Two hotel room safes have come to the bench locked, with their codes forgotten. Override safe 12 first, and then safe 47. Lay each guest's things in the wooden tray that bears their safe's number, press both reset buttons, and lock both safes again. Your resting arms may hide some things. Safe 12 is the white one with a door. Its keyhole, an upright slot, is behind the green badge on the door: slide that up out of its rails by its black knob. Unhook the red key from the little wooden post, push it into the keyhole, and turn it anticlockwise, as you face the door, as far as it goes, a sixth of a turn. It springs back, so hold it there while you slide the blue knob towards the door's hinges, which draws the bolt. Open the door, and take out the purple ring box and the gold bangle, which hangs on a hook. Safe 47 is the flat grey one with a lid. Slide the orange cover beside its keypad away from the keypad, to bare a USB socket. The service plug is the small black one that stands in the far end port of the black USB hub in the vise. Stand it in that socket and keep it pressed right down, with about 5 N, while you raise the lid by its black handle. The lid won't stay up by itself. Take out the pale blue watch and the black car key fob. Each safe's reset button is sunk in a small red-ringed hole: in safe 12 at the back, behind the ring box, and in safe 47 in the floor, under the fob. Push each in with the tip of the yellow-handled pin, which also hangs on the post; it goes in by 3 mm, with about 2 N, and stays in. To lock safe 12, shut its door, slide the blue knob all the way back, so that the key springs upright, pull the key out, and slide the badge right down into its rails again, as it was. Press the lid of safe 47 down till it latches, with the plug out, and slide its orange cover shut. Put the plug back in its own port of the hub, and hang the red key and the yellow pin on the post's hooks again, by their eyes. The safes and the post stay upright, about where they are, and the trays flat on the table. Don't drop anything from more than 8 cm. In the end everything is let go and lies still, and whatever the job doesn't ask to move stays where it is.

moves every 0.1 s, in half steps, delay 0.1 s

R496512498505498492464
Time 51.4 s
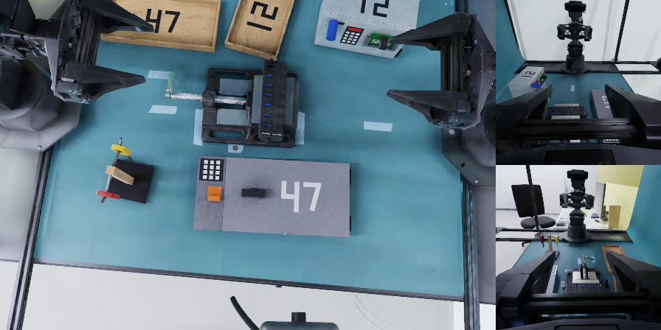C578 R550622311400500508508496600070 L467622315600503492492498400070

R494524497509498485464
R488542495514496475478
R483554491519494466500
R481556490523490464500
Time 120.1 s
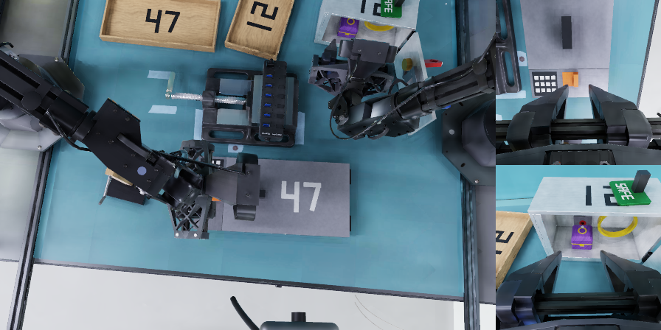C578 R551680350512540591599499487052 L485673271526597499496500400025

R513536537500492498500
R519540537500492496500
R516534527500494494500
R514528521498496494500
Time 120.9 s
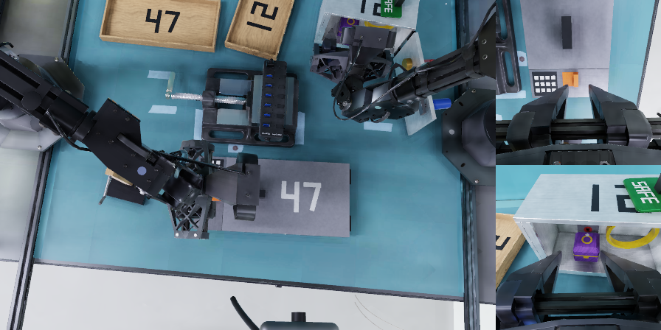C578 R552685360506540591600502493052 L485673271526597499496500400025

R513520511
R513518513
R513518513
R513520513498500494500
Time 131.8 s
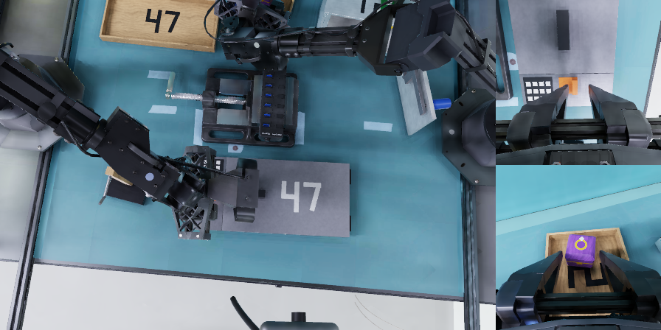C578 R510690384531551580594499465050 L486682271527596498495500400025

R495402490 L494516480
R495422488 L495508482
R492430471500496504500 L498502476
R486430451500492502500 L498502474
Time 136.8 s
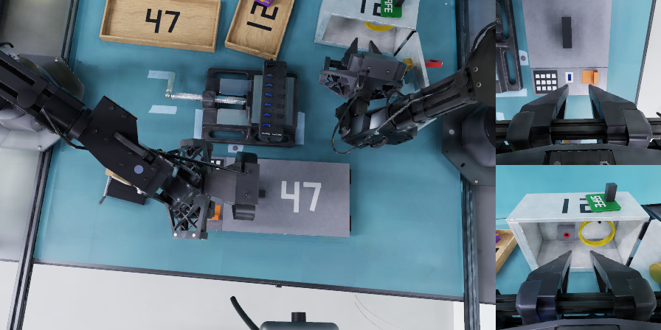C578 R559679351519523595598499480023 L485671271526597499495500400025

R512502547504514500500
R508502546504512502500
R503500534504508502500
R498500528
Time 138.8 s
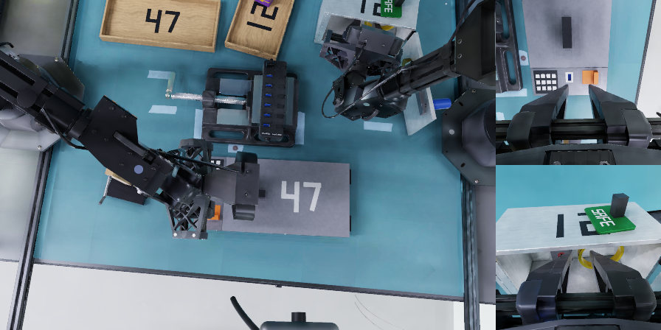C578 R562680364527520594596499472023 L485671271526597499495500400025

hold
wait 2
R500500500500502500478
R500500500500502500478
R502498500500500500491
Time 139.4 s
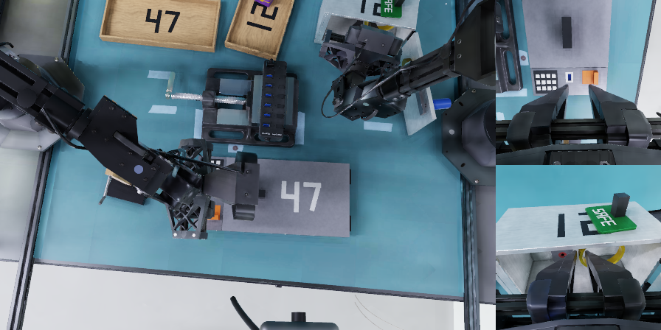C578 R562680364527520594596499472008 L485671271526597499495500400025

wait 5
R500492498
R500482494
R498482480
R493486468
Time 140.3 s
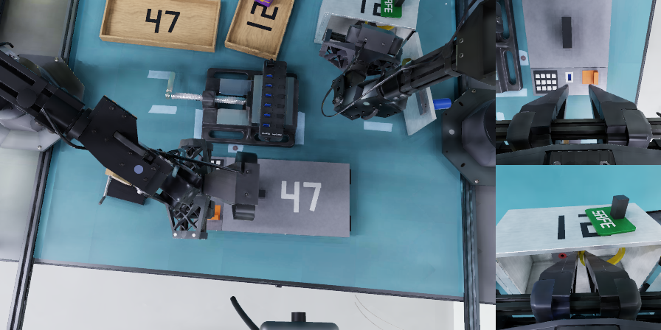C578 R562679364528521594596499471005 L485671271526597499495500400025

R488488457
R486488451
R475482438498498502496
R466476427494498502496
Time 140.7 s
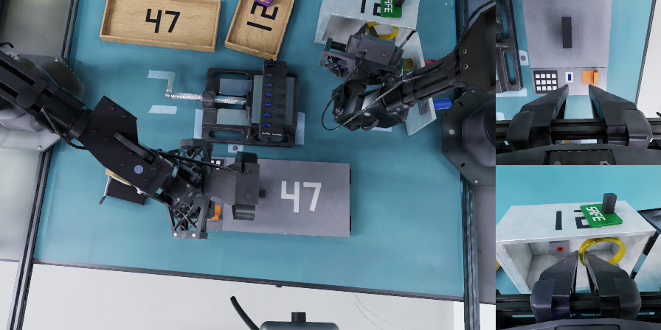C578 R561678357529521594596498471005 L485671271526597499495500400025

R462476429492498505497
R448472452480494506497
R434470475466492505497
R425468494456492508497
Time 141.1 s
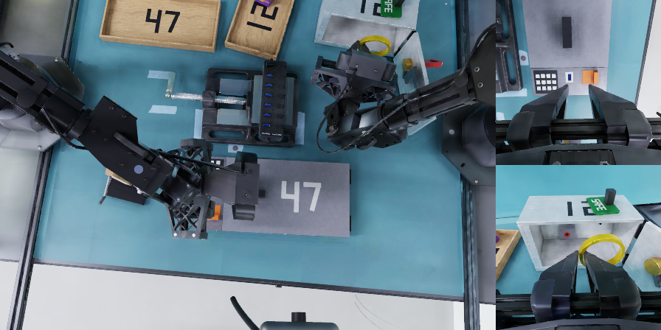C578 R555675347526529592596494474005 L485671271526597499495500400025

R422466502455492510497
R424466506457492510497
R422464504457492510497
R420466505455492510497
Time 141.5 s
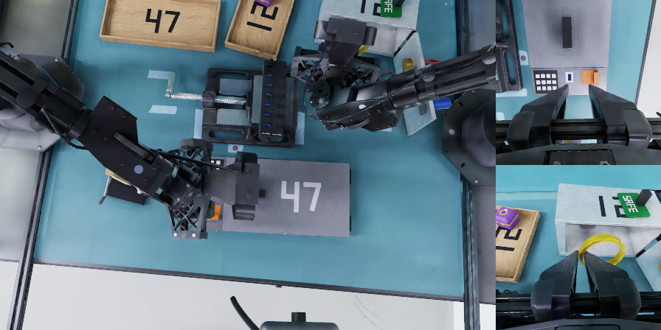C578 R543671347522553582598488482005 L485671271526597499495500400025

R420468509455492512497
R419472513455492512497
R417474515457492512497
R417482519457492512497
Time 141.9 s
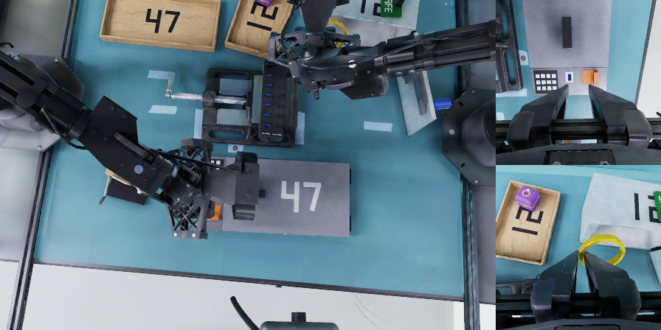C578 R531668349517574565599486491005 L485671271526597499495500400025

R419492521457492510497
R420496523455492510497
R418498525457492510497
R420500525457492510497
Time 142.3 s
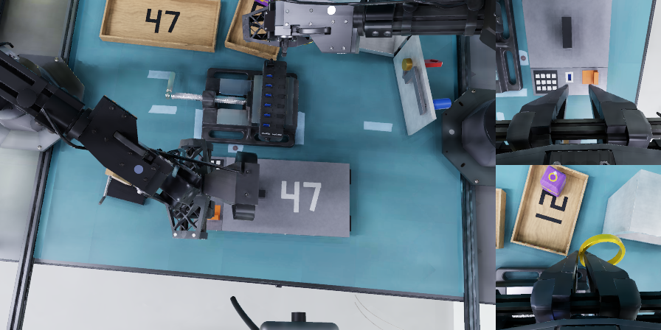C578 R519668352512590542599486501005 L485671271526597499495500400025

R424502524457494510497
R434510525457492510497
R440514525457492510497
R452524524457492510497
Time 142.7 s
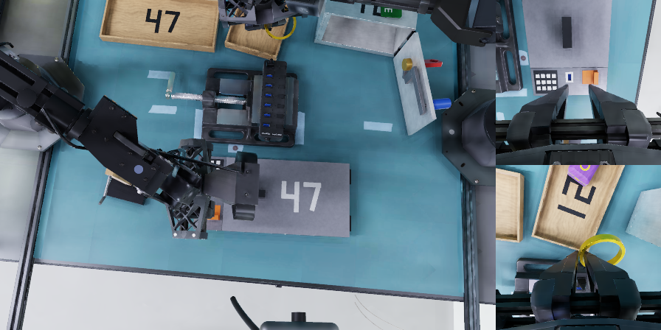C578 R508672356510598516599489510005 L485671271526597499495500400025

R462524523463494509497
R471516518473496508497
R475510512479496508497
R477504510483496509497
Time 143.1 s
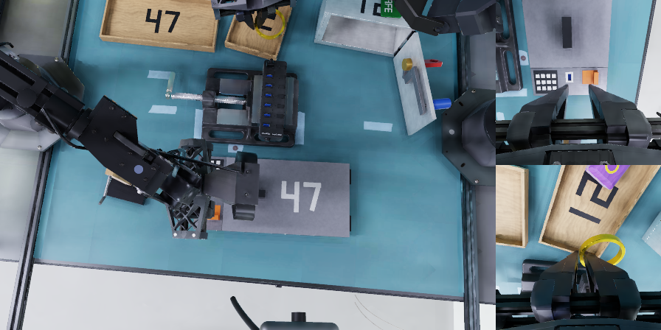C578 R505680360509599494598492515005 L485671271526597499495500400025

R479502510485496509497
R479498510489496509497
R481496510491498509497
R483488507495498508497
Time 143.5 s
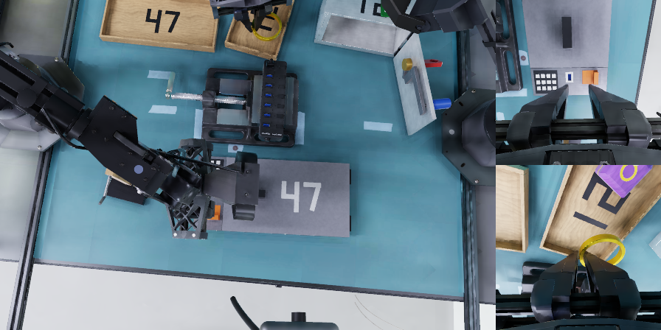C578 R504684361509598484598494518005 L485671271526597499495500400025

R483486507495498510497
R483488507495498508497
R481490512493498509497
R485486509497498508497
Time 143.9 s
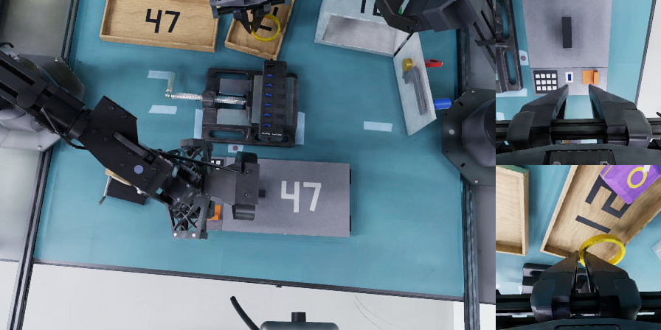C578 R503686362509597479598495519005 L485671271526597499495500400025

R485482507499498510497
R484476505501500510497
R482476503503500510497
R484478505503500508497
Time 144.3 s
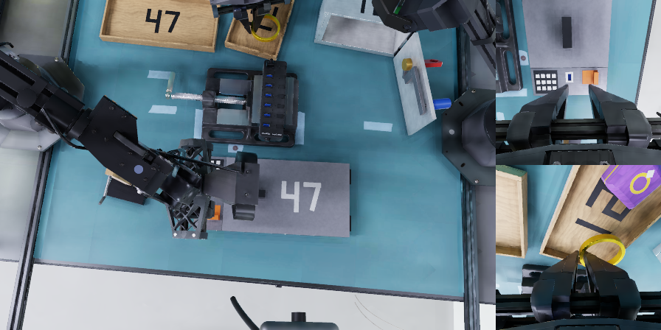C578 R503687362509597477598496520005 L485671271526597499495500400025

R484478505503500508497
R488482503502500506497
R492488503
R494490500
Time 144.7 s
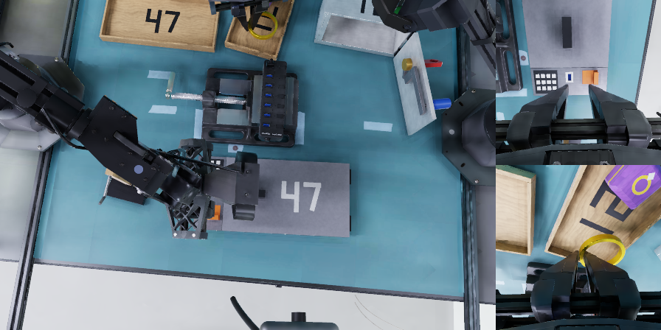C578 R502685363507597478598498520005 L485671271526597499495500400025

R496492500
R498494500
R498496498
R500496498
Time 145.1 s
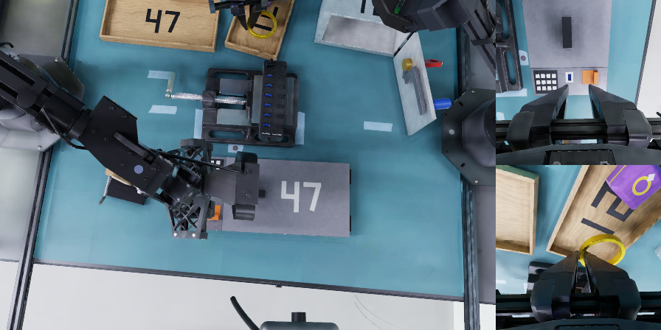C578 R501685363506597478598499520005 L485671271526597499495500400025

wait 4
R500510500500498496497
R500522502501498492497
R498528502501498492497
R500538500499500492497
R498538496500500494497
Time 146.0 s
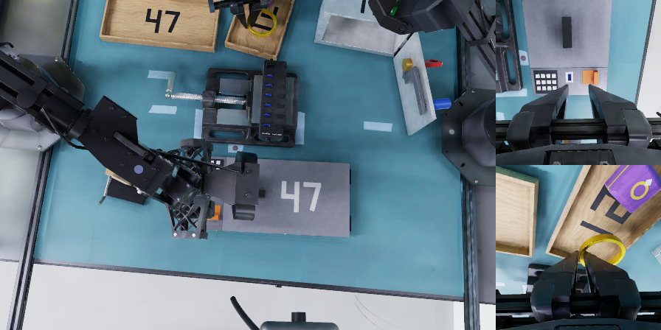C578 R501685364508597479598497520005 L485671271526597499495500400025

R498536496500500494497
R500534496500500494497
R498532494
R500534496
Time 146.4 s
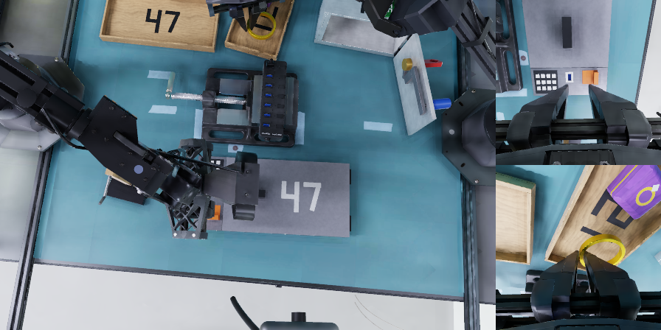C578 R501688364509597479598495520005 L485671271526597499495500400025

R500534494
R500528496
R502528494
R503526492498498494497
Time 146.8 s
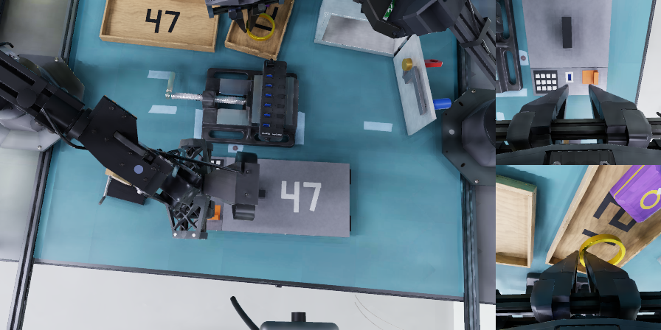C578 R501690364509597479598495520005 L485671271526597499495500400025

R503522494
R502522494
R500520496
R500512496
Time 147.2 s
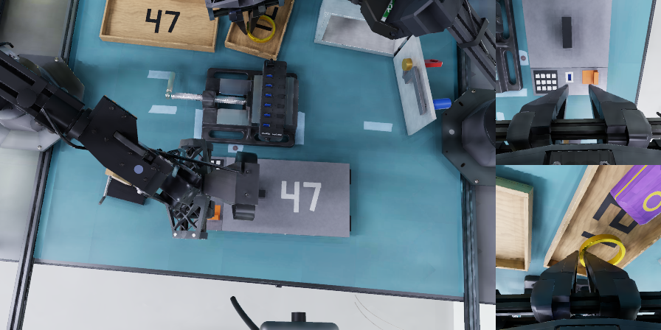C578 R501692364510597479598494521005 L485671271526597499495500400025

R500508496
hold
hold
hold
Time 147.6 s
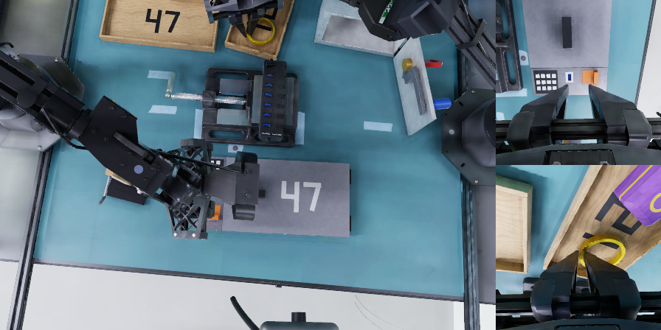C578 R501693364511597479598493521005 L485671271526597499495500400025

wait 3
R500500500500500500517
R500500500500500500517
R500500500500500500512
hold
hold
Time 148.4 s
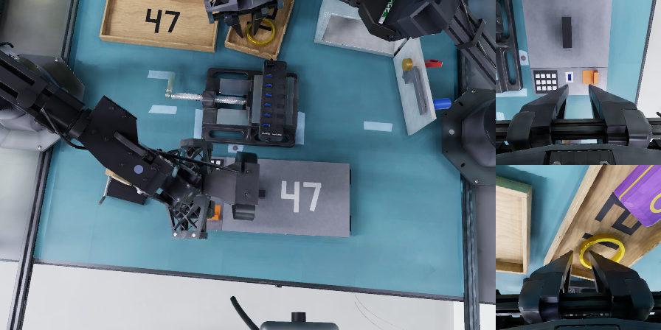C578 R501693364511597479598493521020 L485671271526597499495500400025

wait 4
R500476500
R500452500
R506430496506496503512
R511414493511492509512
R507418491511492511507
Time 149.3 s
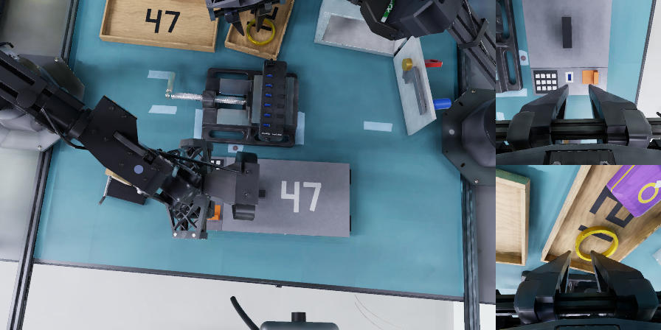C578 R503688363513597479597492523028 L485671271526597499495500400025

R515418485515486515500
R526422478519480516500
R522428478517482517500
R524428476519482516500
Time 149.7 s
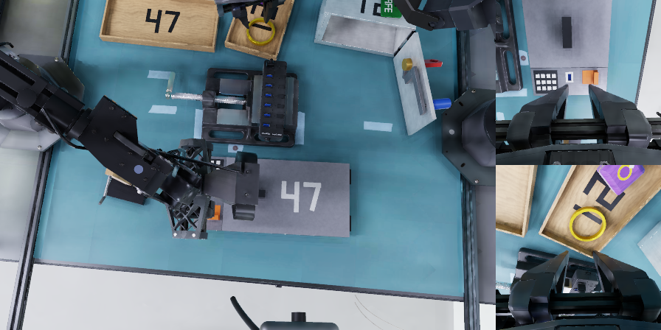C578 R506676360507599489595497531032 L485671271526597499495500400025

R532430473521480516500
R526434478519482516500
R531442465520480518500
R539450457522476518500
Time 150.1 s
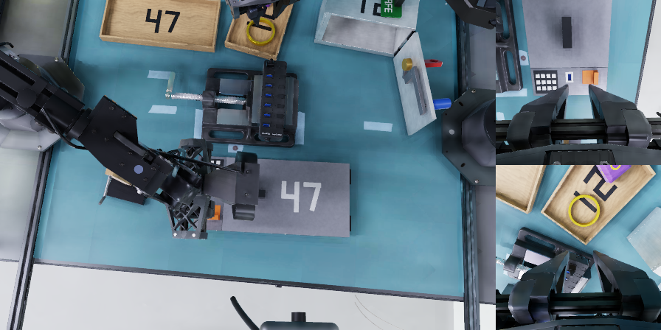C578 R510666356499600500591501542032 L485671271526597499495500400025

R529460465517482515500
R530474455517482515500
R540486449519480516500
R534488451517480515500
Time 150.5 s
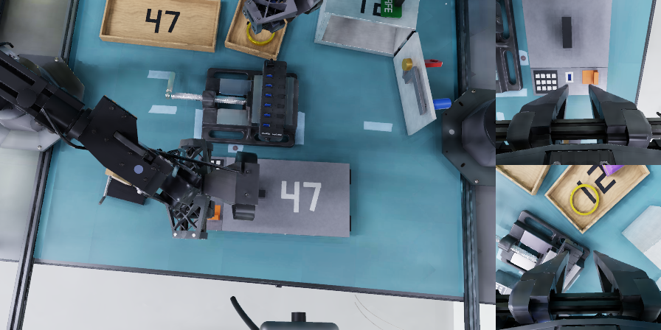C578 R516660349489599511585504552032 L485671271526597499495500400025

R534492447519480514500
R541500442521478514500
R536500447517482515500
R533498443517480515500
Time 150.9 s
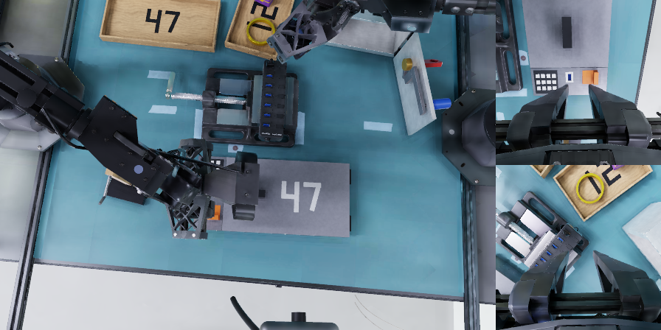C578 R523658339478595520577505564032 L485671271526597499495500400025

R539502443521480514500
R534502449517482513500
R533506443519478512500 L504496520500500502500
R537506441519478516500 L505492538502500504500
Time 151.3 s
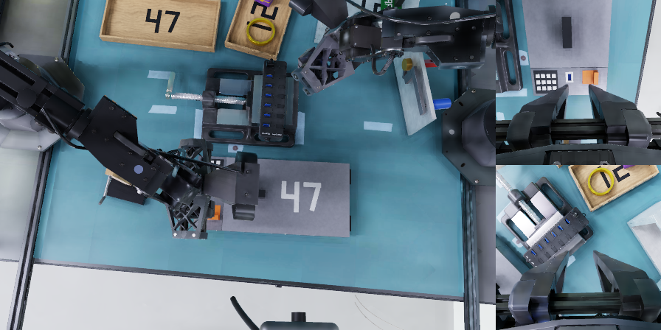C578 R528657329467590527569504572032 L485671271526597499495500400025

R532506447517480513500 L507492540
R520510448515480513500 L508486553500498506500
R512514451515480513500 L507484566499500508500
R510518447515478515500 L510480577499498508500
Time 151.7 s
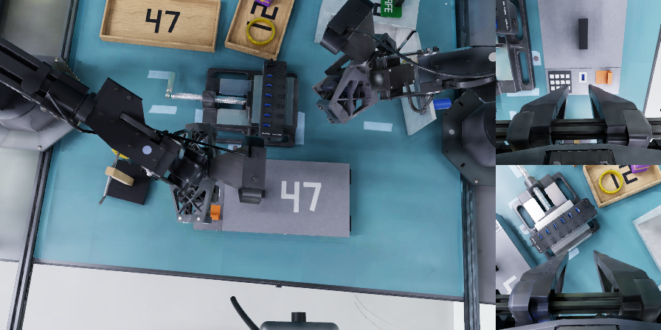C578 R533657319455583532560503580032 L486670279523597500494501400025

R502520446513476515500 L513478579499498508500
R494522448513476515500 L511480579499498508500
R488524449511476515500 L514476577499498508500
R486526451511476515500 L518474577498498506500
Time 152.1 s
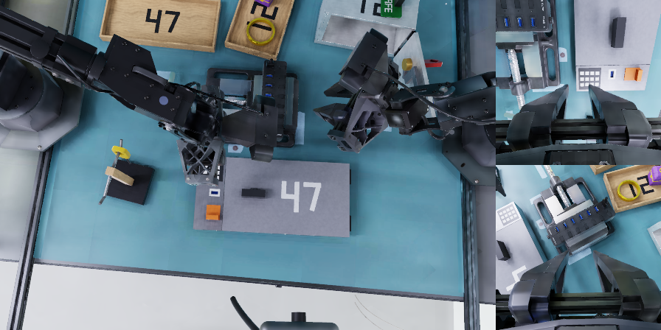C578 R533658310441575531549503587032 L487668293516599500494501400025

R484528453511478513500 L520472577498498506500
R484532453511478511500 L520472575498498506500
R484532453511478511500 L528480574498500506500
R486534455513478511500 L534492575499500508500
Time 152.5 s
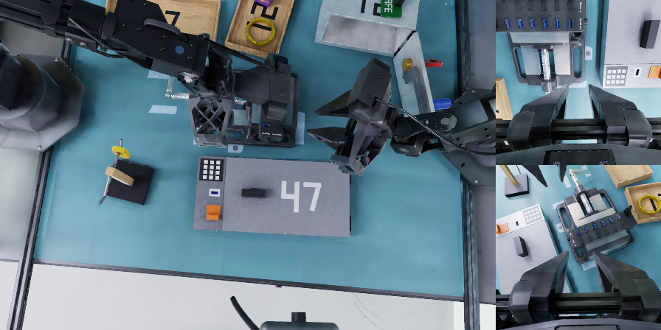C578 R529659301429565526539505592032 L490663308511599501494501400025

R489532463513480507500 L531500564499498508500
R489534459513480507500 L539510559499498508500
R486536457511480509500 L547516558499500508500
R489534463511482507500 L542516549498500506500
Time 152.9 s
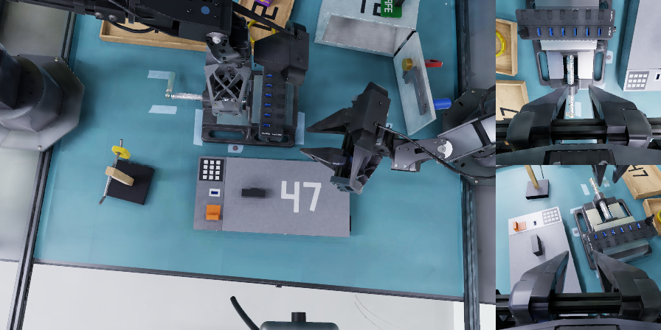C578 R526661294421557521529505596032 L495664319506600500494501400025

R485538459513480509500 L544518551498498506500
R480546453513480511500 L550520552499500508500
R484544455511482509500 L544518547498500506500
R485544459510484505500 L537516541498500506500
